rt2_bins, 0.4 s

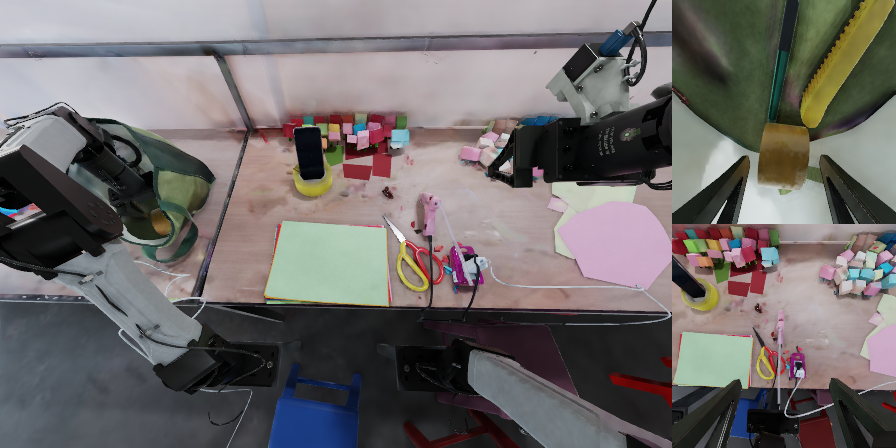R 273 -270 320, 48 1 -88, 3 -100 0, 92. L 357 501 65, -5 -2 -100, 60 -80 -2, 71. Camera 56 -1 556, 47 2 -88, 2 -100 -1

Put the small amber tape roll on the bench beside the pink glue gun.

0 128 128 128 128 128 128 0 128 128 128 128 128 128 61
